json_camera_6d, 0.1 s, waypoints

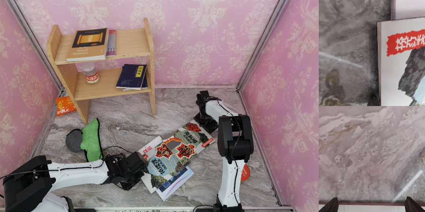R 251 113 1009, 20 49 85, 61 62 -50, 75. L -94 330 845, 29 45 84, 78 -63 6, 0. Camera 877, 0 -63 -78
{"right": {"position": [0.251, 0.113, 1.009], "rotation": [0.767, -0.617, 0.175, 0.610, 0.617, -0.498], "gripper": 0.075}, "left": {"position": [-0.094, 0.330, 0.845], "rotation": [-0.555, -0.638, 0.533, 0.778, -0.625, 0.062], "gripper": 0.000}}

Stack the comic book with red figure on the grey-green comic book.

{"right": {"position": [0.247, 0.131, 1.022], "rotation": [0.773, -0.610, 0.173, 0.601, 0.618, -0.507], "gripper": 0.075}, "left": {"position": [-0.094, 0.330, 0.844], "rotation": [-0.557, -0.637, 0.533, 0.776, -0.628, 0.061], "gripper": 0.000}}
